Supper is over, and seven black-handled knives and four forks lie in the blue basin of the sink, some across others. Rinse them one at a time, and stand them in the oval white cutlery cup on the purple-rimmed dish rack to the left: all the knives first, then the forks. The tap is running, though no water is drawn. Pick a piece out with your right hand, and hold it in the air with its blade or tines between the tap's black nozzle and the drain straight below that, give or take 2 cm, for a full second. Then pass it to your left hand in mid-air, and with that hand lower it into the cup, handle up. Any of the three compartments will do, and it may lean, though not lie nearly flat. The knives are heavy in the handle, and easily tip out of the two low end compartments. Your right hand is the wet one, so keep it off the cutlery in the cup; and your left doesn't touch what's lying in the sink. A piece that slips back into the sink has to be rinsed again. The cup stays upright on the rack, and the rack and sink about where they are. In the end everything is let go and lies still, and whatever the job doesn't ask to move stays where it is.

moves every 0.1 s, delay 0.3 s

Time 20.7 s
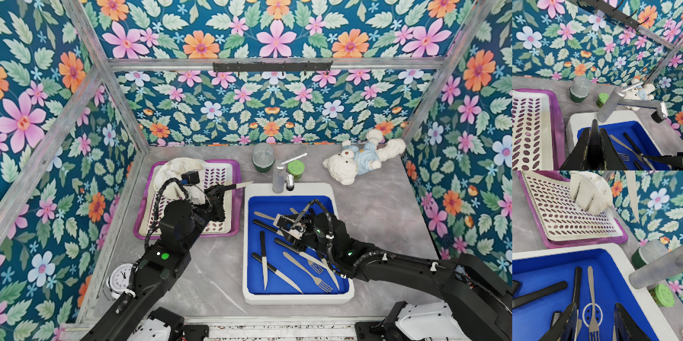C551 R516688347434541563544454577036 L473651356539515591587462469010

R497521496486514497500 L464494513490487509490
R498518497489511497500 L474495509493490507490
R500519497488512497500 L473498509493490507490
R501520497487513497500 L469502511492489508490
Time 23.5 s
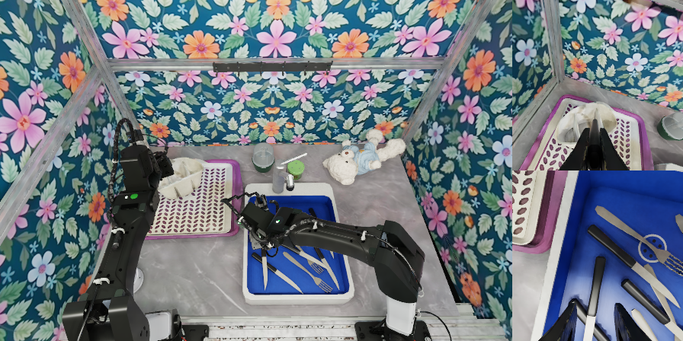C551 R502702343489590541598503520036 L424649382484536592595481525010

R510521487488508493500
R511519489490507493500
R510517491492505493500
R510517493494503493500
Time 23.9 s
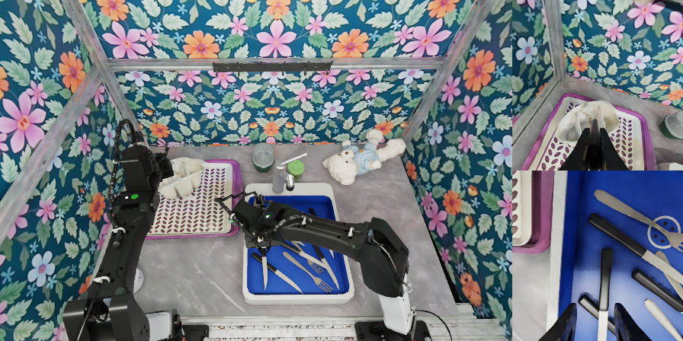C551 R500704341492594532599505510036 L424650382483537591595481525010

R511517493495501493500
R510516493495501493500
R510516494495500493500
R509514495496500494500
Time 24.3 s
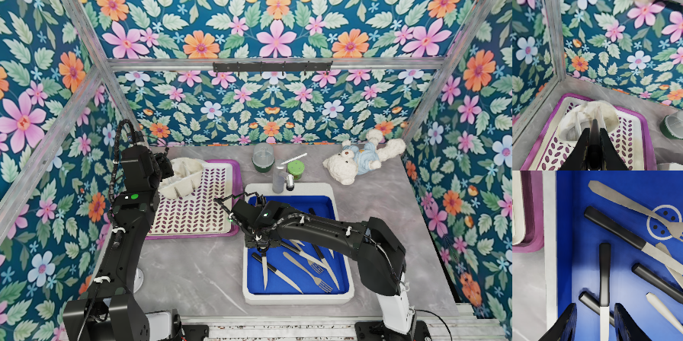C551 R500704340493595529600505505036 L424650382483537591595481525010

R506509496497500496500
R503503498
R502501499
hold
